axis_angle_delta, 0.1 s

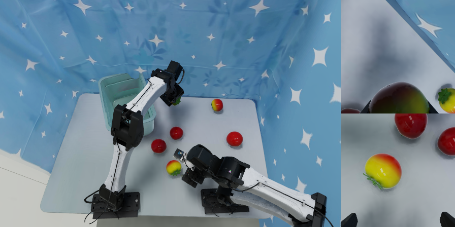R 112 -83 119, 36 39 -85, 85 -52 12, 95. L 450 -41 113, 24 -21 -95, 55 -77 31, 52. Camera -121 -13 915, 52 0 -85, -4 -100 -2

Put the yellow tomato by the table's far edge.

right position: -0.4 0.8 0.4; rotation: -0.58 -0.36 -0.73 1.6
left position: 1.3 -1.1 -3.0; rotation: -0.24 -0.37 0.90 3.4; gripper: 4.7
